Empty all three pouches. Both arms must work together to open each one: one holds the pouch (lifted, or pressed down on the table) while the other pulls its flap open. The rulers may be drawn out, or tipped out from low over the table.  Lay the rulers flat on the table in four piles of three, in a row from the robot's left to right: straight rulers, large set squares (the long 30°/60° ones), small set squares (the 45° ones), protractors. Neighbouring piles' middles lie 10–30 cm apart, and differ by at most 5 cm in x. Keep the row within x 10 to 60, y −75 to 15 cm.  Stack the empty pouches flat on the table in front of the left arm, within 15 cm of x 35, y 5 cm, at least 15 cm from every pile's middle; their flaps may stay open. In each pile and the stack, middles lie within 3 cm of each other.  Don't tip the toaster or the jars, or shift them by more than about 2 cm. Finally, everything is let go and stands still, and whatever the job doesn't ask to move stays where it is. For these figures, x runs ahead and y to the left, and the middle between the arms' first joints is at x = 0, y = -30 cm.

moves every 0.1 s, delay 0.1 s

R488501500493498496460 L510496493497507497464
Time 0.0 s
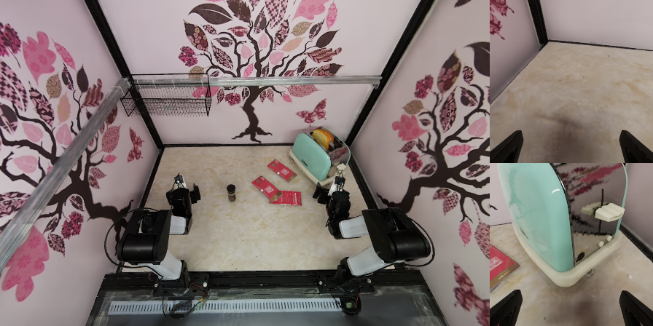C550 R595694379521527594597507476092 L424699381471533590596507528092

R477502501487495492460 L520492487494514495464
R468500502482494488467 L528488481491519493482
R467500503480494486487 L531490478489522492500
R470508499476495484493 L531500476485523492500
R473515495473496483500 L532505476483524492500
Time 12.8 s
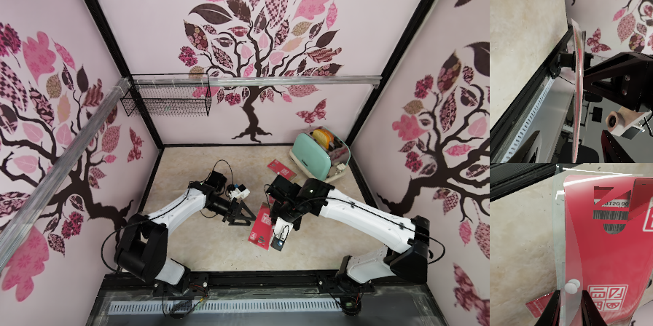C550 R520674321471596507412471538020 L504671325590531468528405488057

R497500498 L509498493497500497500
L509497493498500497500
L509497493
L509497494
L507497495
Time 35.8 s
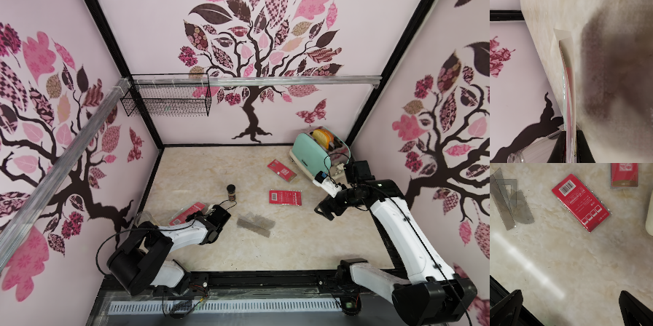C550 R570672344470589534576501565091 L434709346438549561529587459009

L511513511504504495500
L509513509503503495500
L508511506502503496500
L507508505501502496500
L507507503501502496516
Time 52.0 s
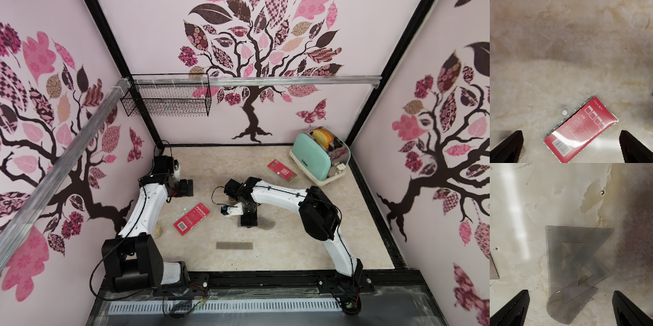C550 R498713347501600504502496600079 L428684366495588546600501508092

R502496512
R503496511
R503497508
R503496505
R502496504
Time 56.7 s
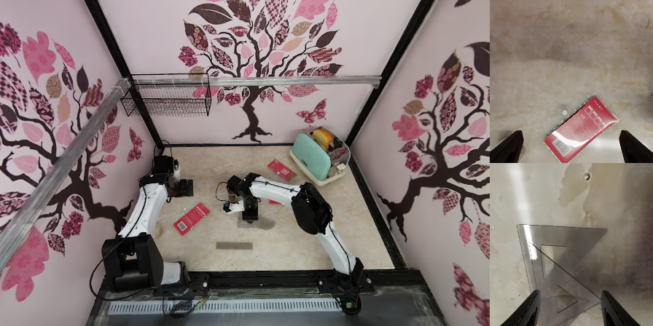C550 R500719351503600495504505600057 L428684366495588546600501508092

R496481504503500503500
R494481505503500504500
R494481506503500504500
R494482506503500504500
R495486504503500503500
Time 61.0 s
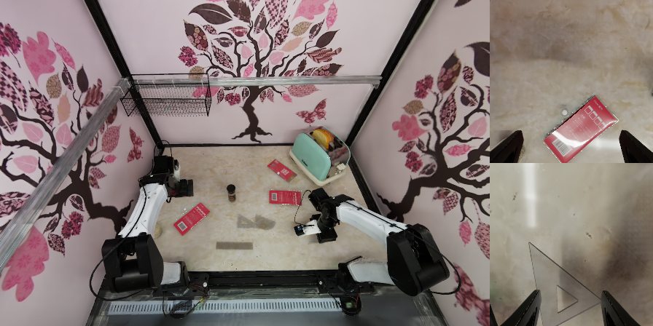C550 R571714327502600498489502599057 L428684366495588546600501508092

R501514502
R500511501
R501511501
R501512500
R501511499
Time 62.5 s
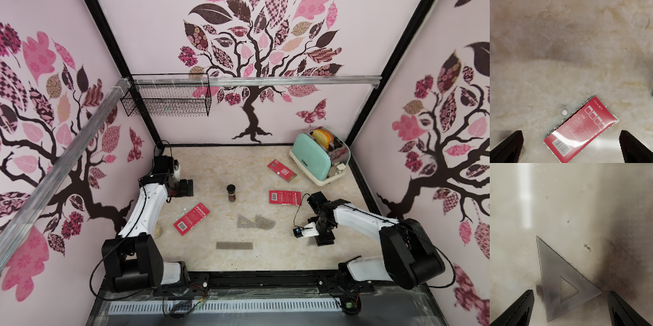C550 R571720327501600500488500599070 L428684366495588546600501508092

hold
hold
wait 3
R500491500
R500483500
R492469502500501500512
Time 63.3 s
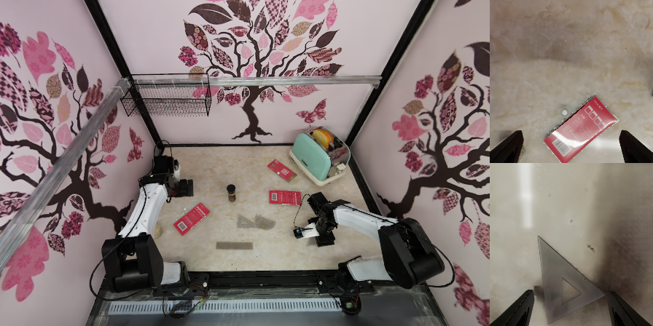C550 R572721327501600499488501599070 L428684366495588546600501508092

R483456505501501501512
R470464508501503501506
R462479504499505500500
R460493501497507499500
R459497503497508499500
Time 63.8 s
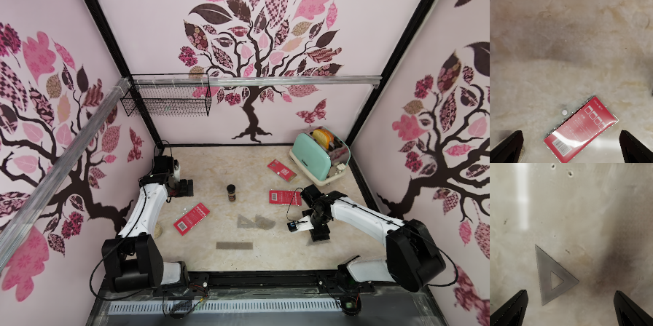C550 R562711330501600501486499599081 L428684366495588546600501508092

R457495508499509500500
R455494511501509501500
R454494511501511502500
R453495511502513502500
R453495512502515502500
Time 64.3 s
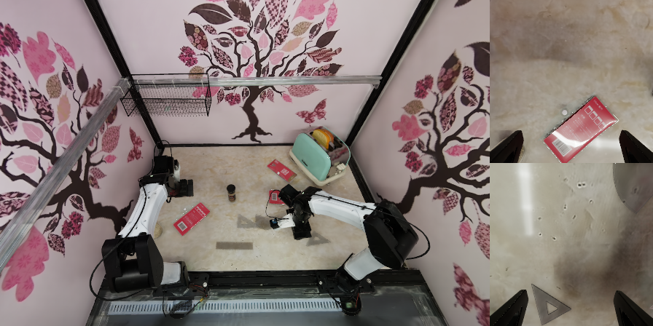C550 R546712333503600499492501600081 L428684366495588546600501508092

R451495512502516502500
R451496512502517502500
R452495511501517502500
R453496510501517501500
R453496509500518501500
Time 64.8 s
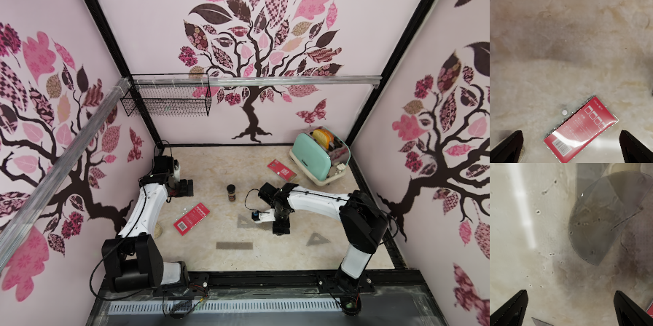C550 R528712338502600501508499600081 L428684366495588546600501508092

R455496507500518500500
R456496506500519500500
R456496505500520500500
R457496505500520500500
R459497505500520500500
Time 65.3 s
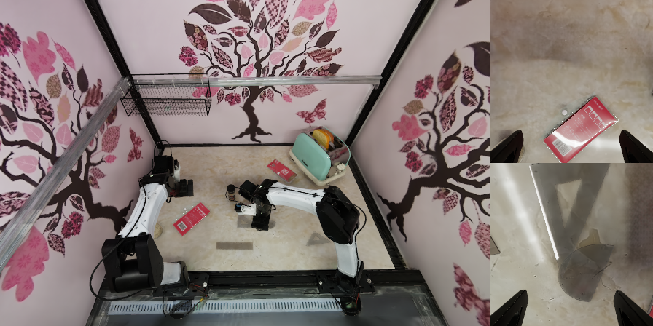C550 R510712343500600502527498596081 L428684366495588546600501508092

R464497504499518499500
R469498503499516499500
R475498501499514499500
R481498499499512498500
R484497498499510499500
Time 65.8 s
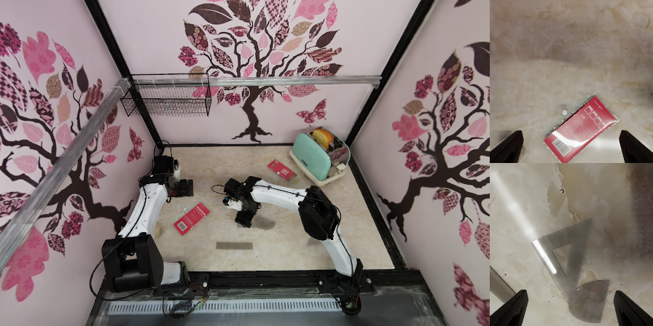C550 R498712347500600502543498590081 L428684366495588546600501508092

R485497498500508499500
R487498498500507499500
R487498498500506499500
R487499499500505499500
R488499499500505499500
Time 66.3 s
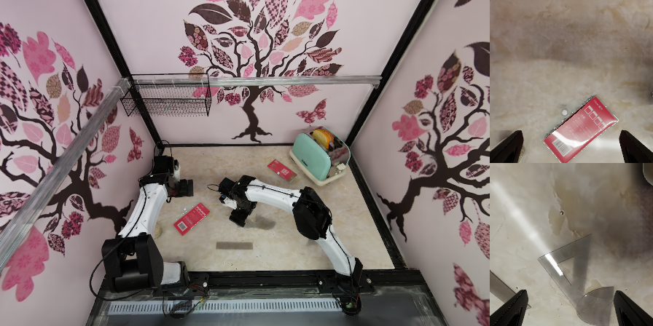C550 R493712348501600501552499585081 L428684366495588546600501508092

R489498499500504499500
R492498497500503499500
R495498496
R496499496
R496499497
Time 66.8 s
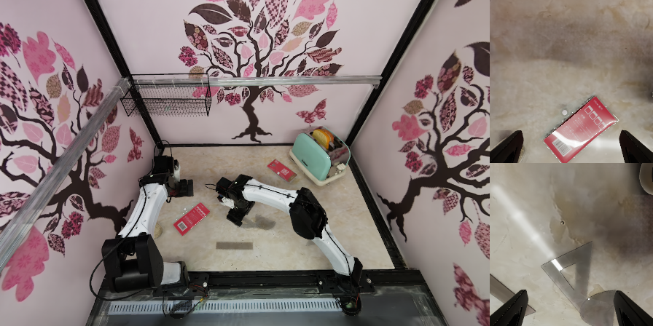C550 R491712348501600501555499584081 L428684366495588546600501508092

R495499497
R496499498
R497499499
hold
hold
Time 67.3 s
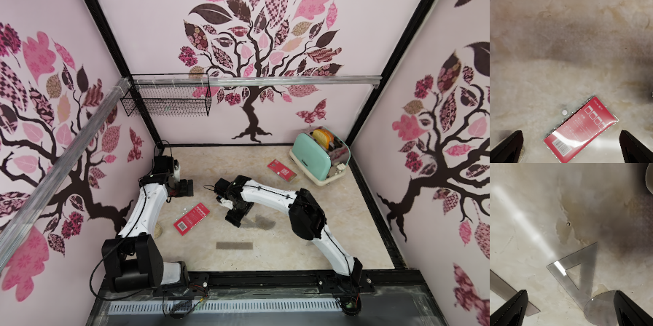C550 R490712347501600501555499583081 L428684366495588546600501508092

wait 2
R499508501
R498514501
R498515501
R498518500
R498518500
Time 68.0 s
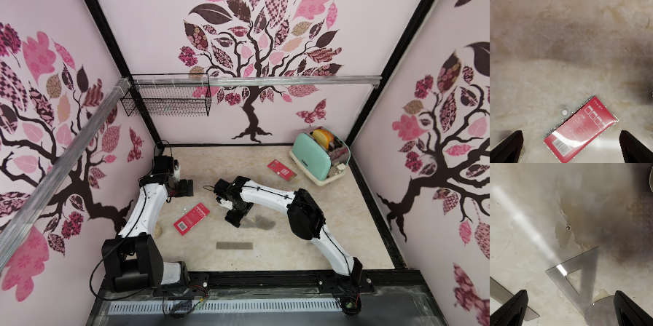C550 R489714347502600501556499583081 L428684366495588546600501508092

R498518500
R498516499
R499515499
R500513499
R500513499
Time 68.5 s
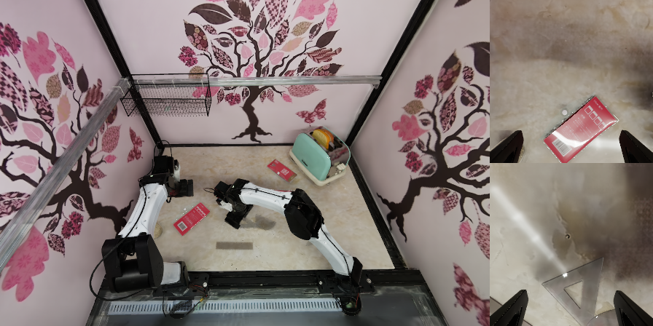C550 R489718347502600501556499583081 L428684366495588546600501508092

R500514499
R500514499
R500512499
R501510498
R501507498
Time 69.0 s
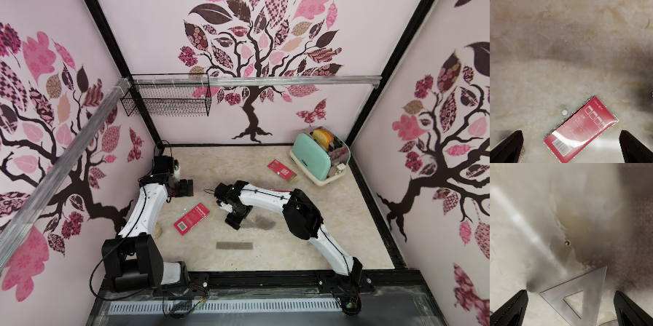C550 R489721348502600501556499583081 L428684366495588546600501508092

R501506498
R500505498
R500505498
R501504499
R500502499
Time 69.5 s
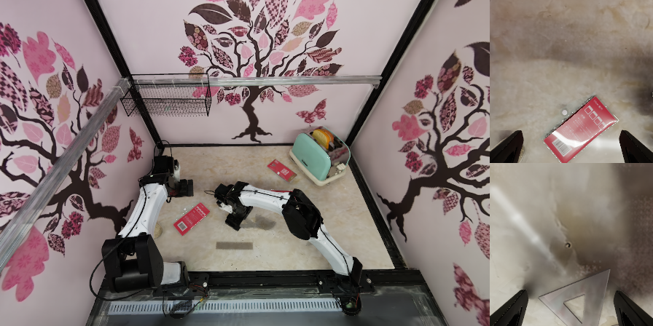C550 R489722347502600501556499583081 L428684366495588546600501508092

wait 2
R501503500
R501505500
R501505500
R502505500
R502505500
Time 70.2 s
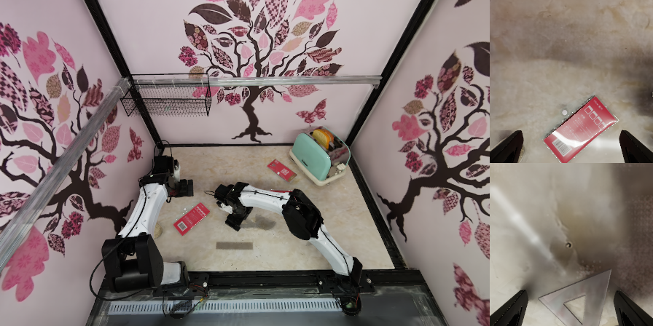C550 R489722347502600501555498583081 L428684366495588546600501508092

R502505500
R502505500
R502505500
R502505500
R502505500
R502505500
R502505500
R502505500
R502505500
R502505500
R502505500500500500495
R502505500500500500495
R502505500500500499492
R502505500499500499492
R502505499499500499492
R502505499499500499492
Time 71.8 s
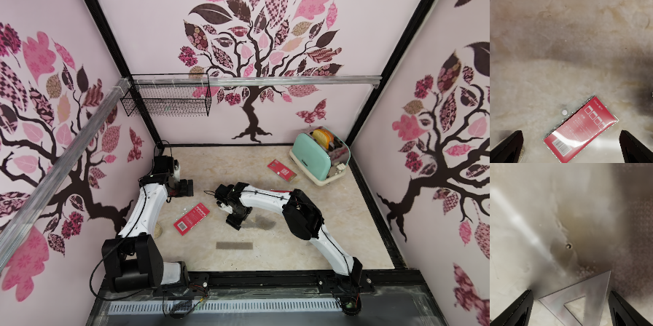C550 R489722347501600502555498583070 L428684366495588546600501508092

R502505500499500499492
R502505499499500499492
R502504499499500499492
R502504499499500499492
R502504499499500498492
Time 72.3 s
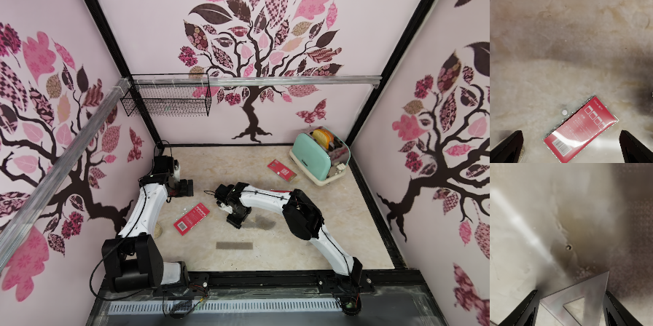C550 R488722347500600502555498583060 L428684366495588546600501508092

R502505499499500499495
R502504499499500499495
R502496499499500499506
R502487499
R502478500
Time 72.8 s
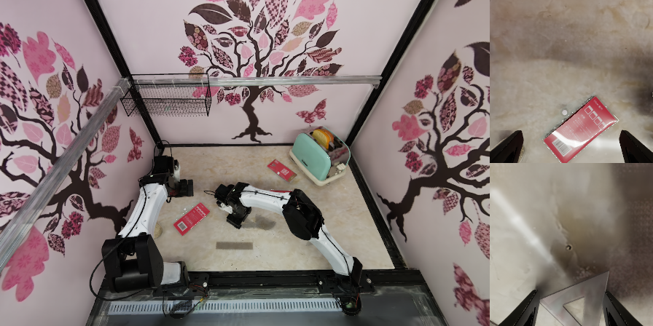C550 R488722347500600502555498583060 L428684366495588546600501508092

R502470499
R500471501
R499476501
R500481501
R498482501
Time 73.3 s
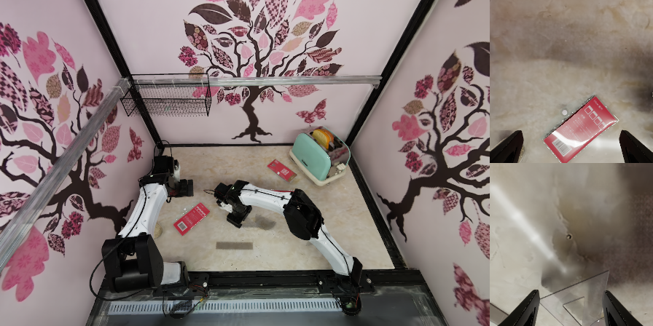C550 R489720347503600500555498583060 L428684366495588546600501508092

R497482502
R497481502
R497483502
R498487501
R498489501
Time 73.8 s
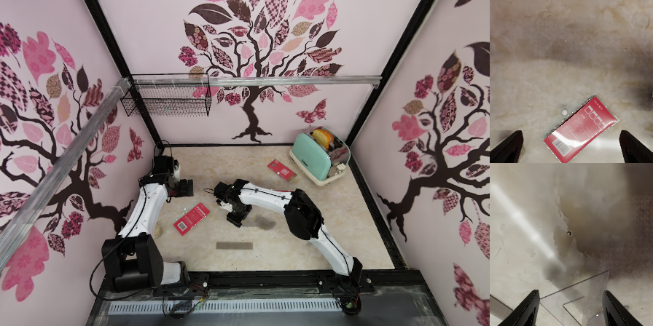C550 R489718347503600500555498583060 L428684366495588546600501508092

R498490501
R497490502
R497492501
R498494501
R499498500
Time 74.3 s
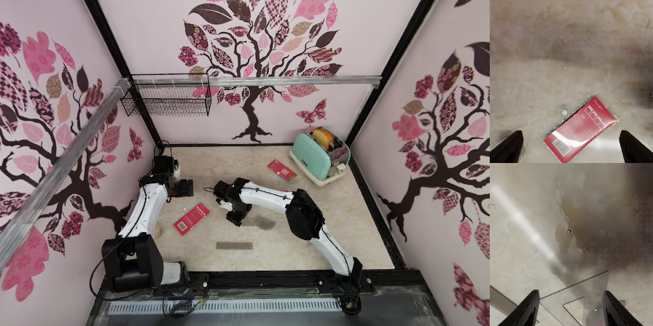C550 R489715347502600501555498583060 L428684366495588546600501508092

hold
hold
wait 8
R508501494500496499500
R517500488500493499500
R529498481500489499500
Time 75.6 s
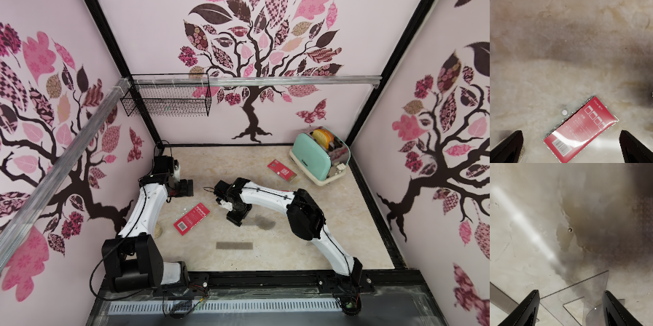C550 R489715347501600501555498583060 L428684366495588546600501508092

R532494479501486501500
R528492481502484503500
R526494481502483503500
R527497481502482503500
R528499480502483502500
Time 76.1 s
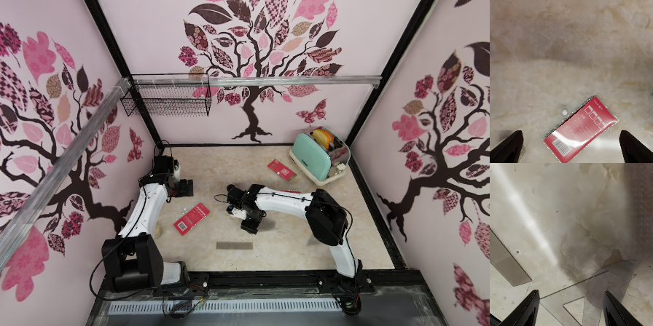C550 R505713337503600500540499592060 L428684366495588546600501508092

R529499478501482501500
R528498478501482502500
R528499478501482501500
R530501477501481501500
R529503478501481500500
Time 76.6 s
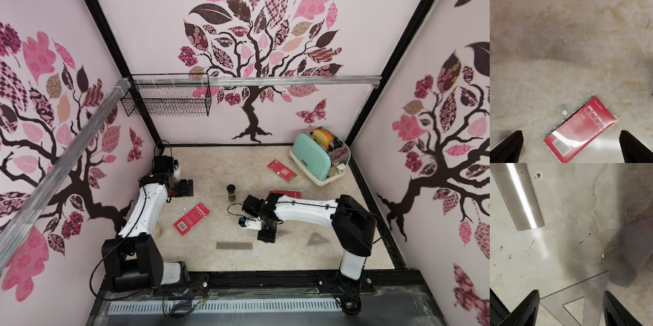C550 R518711327501600501521499598060 L428684366495588546600501508092

R527504479500482500500
R518511486500487500500
R511517491500491500500
R504517495500495499500
R501517497500497500500
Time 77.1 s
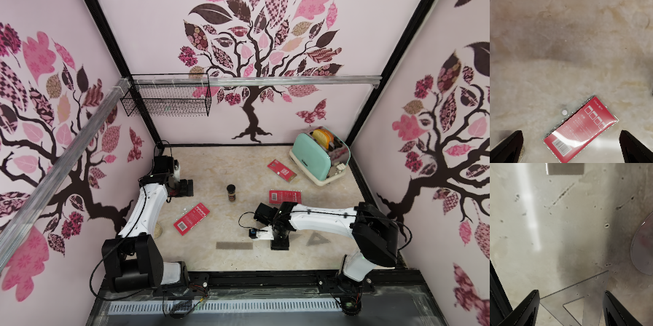C550 R527713320501600502505498600060 L428684366495588546600501508092

R498515499
R500518498
R501517498
R502516498499499497500
R502516497498499497500
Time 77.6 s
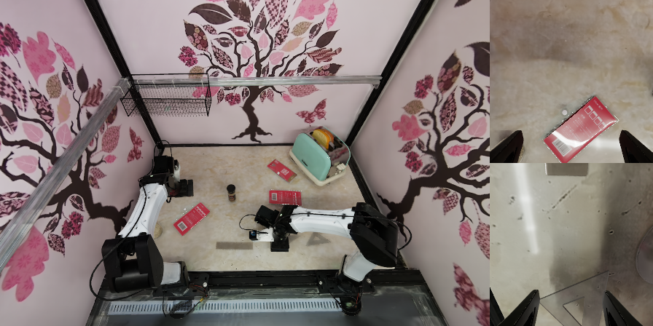C550 R526716320498600503504497600060 L428684366495588546600501508092

R503517497498499497500
R504517496498499496500
R504518496498499496500
R504515496498499496500
R504513496498499497500
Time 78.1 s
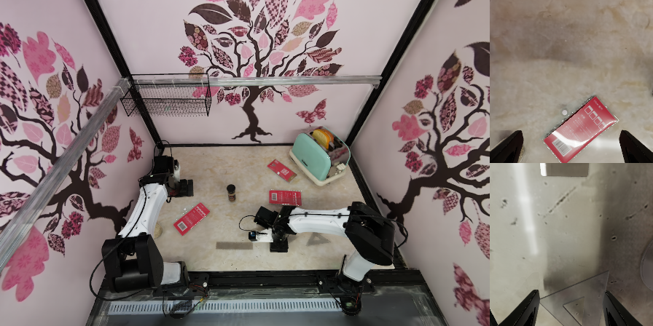C550 R526719321498600503504497600060 L428684366495588546600501508092

R505511496498499497514
R505511496498499497514
R505510496498499496509
R505509496498499496500
R504508496498499497500
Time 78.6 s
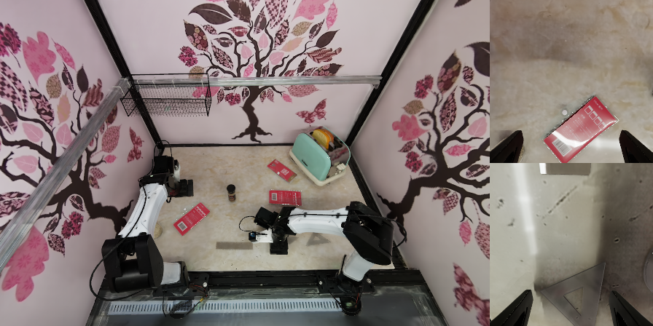C550 R526720321498600503503497600073 L428684366495588546600501508092

R503505497
R502503498
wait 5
R500492500
R500484500
R497471504500502500505
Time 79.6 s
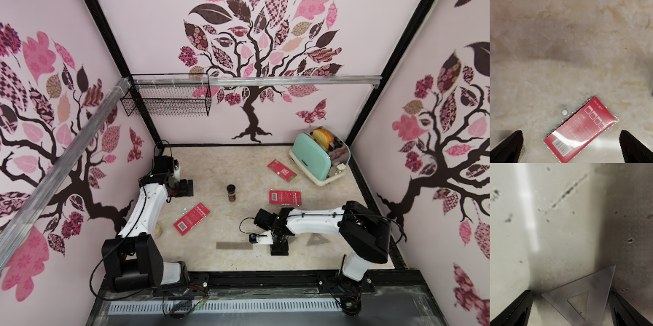C550 R527722320501600502502498600073 L428684366495588546600501508092

R493458509501504501505
R485461523502511502500
R484472533501518502500
R486486538500523500500
R489497538498525498500
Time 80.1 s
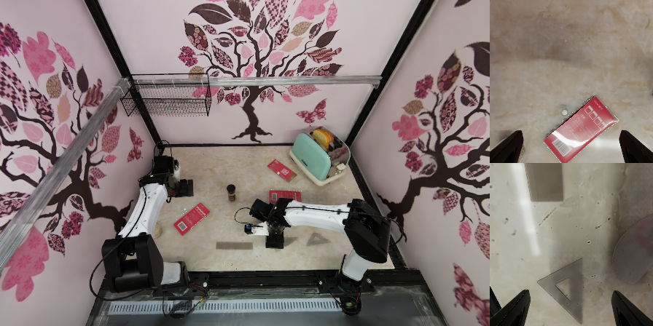C550 R521712326499600503510497599077 L428684366495588546600501508092

R492498527498519498500
R492495524499517499500
R492493522500516499500
R491494522500515500500
R494495520500514500500
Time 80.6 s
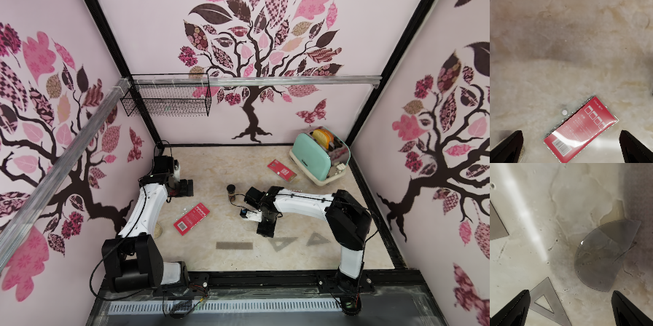C550 R517713337501600502531498595077 L428684366495588546600501508092

R497496517500512499500
R497495515500510499500
R497495514500509500500
R498495513500508500500
R498494513500509500500
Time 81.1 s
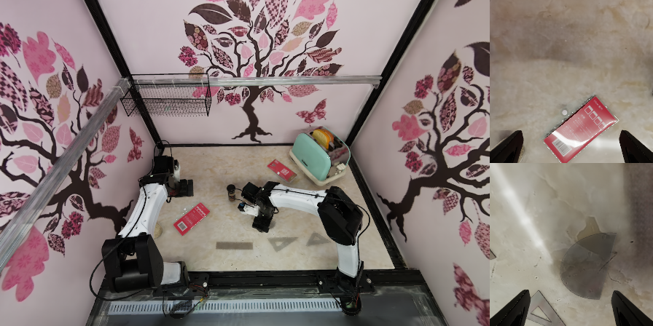C550 R515714342501600501540498592077 L428684366495588546600501508092

R497494513500508500500
R498495511500507500500
R500495508500506500500
R502495506500505499500
R502495506500504500500
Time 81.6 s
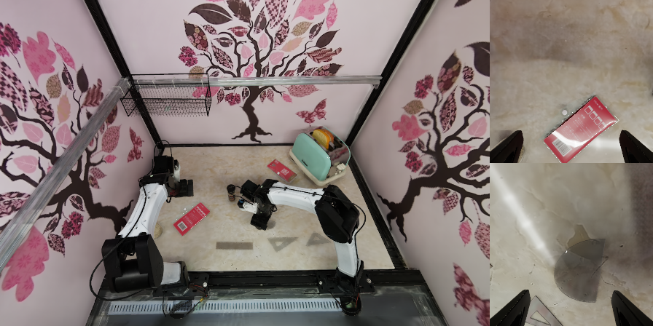C550 R514714344501600501544499590077 L428684366495588546600501508092

R501495506501504500500
R501495506501503500500
R501495505
R501497504
R501499502
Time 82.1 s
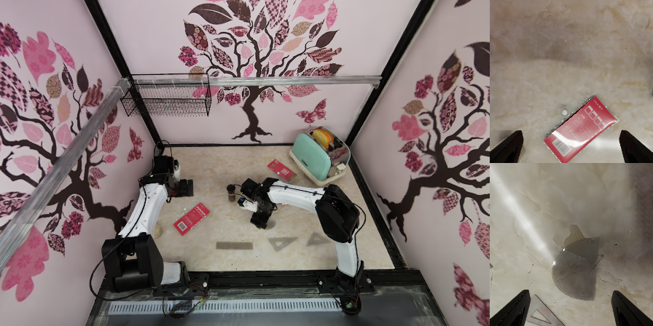C550 R514713345501600501546499589077 L428684366495588546600501508092

hold
hold
hold
R506509499500497500500
R511518496500494500500
R511525496500494500500
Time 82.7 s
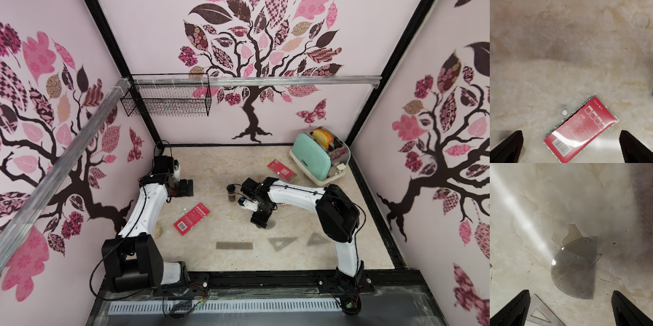C550 R514712345501600501547499588077 L428684366495588546600501508092

R507525497501495500500
R499517502502496502500
R497515503502497502500
R499515501501497501500
R501515499
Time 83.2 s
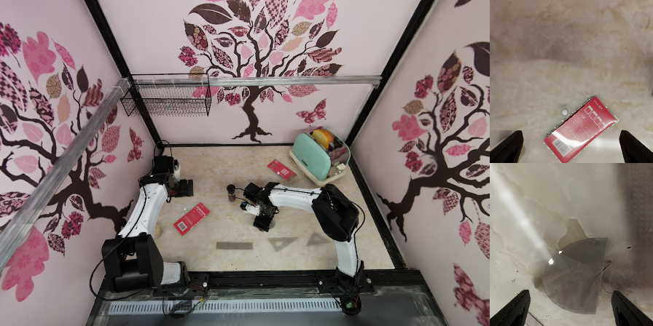C550 R517720345502600501544498590077 L428684366495588546600501508092

R501512499
R501509499
R501506499
R502505498
R502505498501498500495
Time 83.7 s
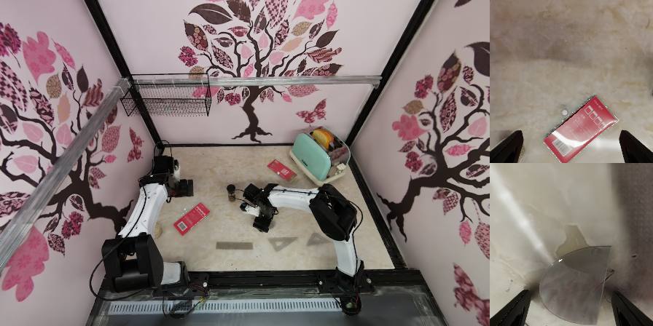C550 R517722345502600501544498590077 L428684366495588546600501508092

R502504498500498500495
R502504497500499500492
R502504497500499500492
R502504497500499500492
R503504498500500499492
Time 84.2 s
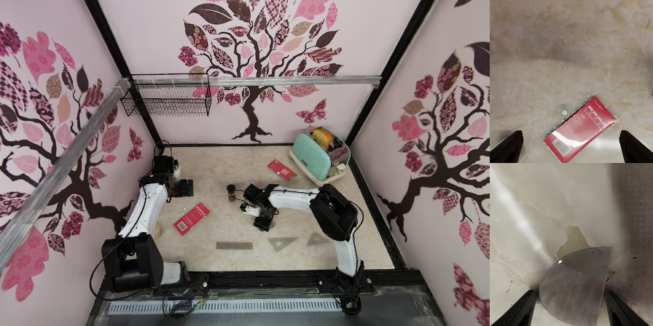C550 R516722345501600502543498590067 L428684366495588546600501508092

R502504498499500499492
R502504497499500499492
R503504497499500499492
R503504497499500499492
R503504498499500499495
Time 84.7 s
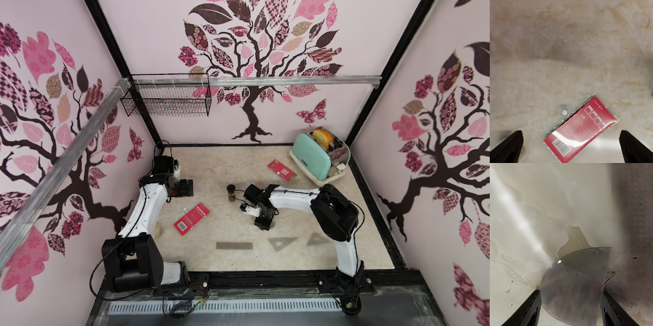C550 R516722345500600502542498591056 L428684366495588546600501508092

R503504498499500498495
R503495497499500498506
R503487497
R503479498
R503470498
R501471499
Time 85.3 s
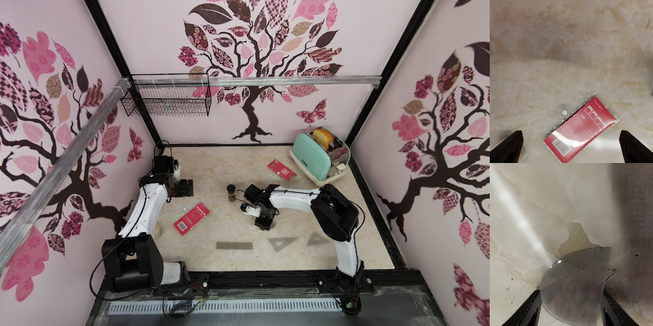C550 R517722344502600501542498591055 L428684366495588546600501508092

R497473501
R495477503502500503500
R495478504502500503500
R493478504502500504500
R493478504503500504500
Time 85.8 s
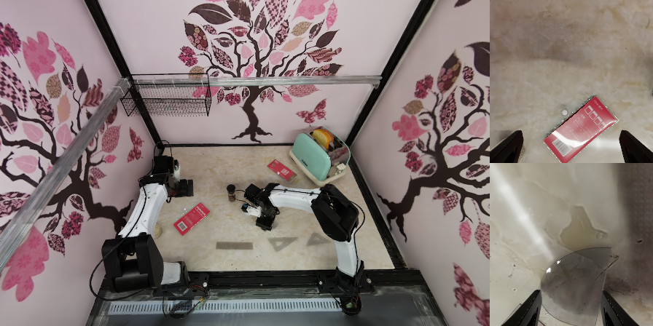C550 R519721343505600499542499591055 L428684366495588546600501508092

R493480504503500504500
R495487503502500503500
R498495501
hold
R501503499
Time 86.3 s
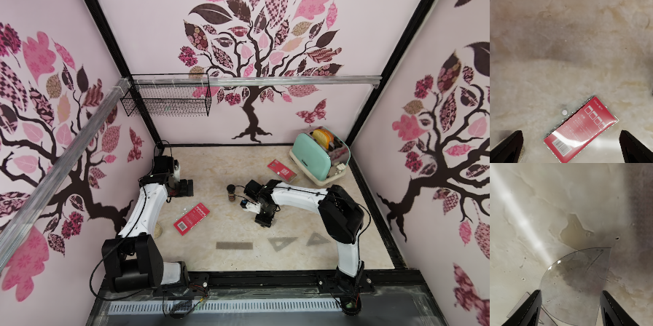C550 R517714345501600502542497591055 L428684366495588546600501508092

R500503499
R500503500
R500503499
R500503500
R500503499
R500502500
R500502499
R500502500
R500502500499521500500
R500502500499541500500
R500502500499558500500
R500502500499567500500
